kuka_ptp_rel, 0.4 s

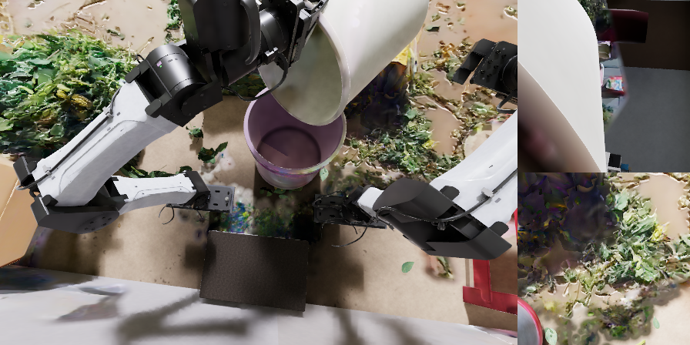R joints -37 76 98 -84 -6 -12, 232 -379 510, 44 -20 -88, -39 -92 1, 95. L joints -49 66 78 -20 -5 -91, 259 -47 635, 71 -69 -15, 11 -10 99, 5. Camera -73 -7 916, 23 8 -97, 10 -99 -6

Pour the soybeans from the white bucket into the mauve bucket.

L: PTP_REL {A1 -3.23, A2 -6.54, A3 -13.68, A4 10.72, A5 -2.07, A6 1.07}
L: GRIP(0.0)
